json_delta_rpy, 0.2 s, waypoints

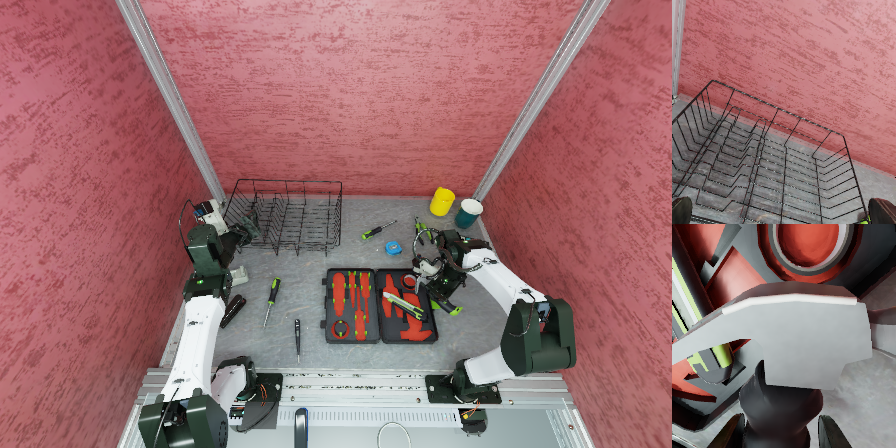R 251 -269 88, -2 2 -100, 69 -72 -3, 43. L 368 330 312, 98 -4 -21, 5 -90 43, 99. Camera -113 58 898, 62 0 -78, 1 -100 1

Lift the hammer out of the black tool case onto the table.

{"right": {"position": {"x": 12.1, "y": -37.5, "z": -0.2}, "rotation": {"roll": -0.5, "pitch": -1.5, "yaw": 14.2}, "grip": 0.00}, "left": {"position": {"x": 0.0, "y": 0.0, "z": 0.1}}}
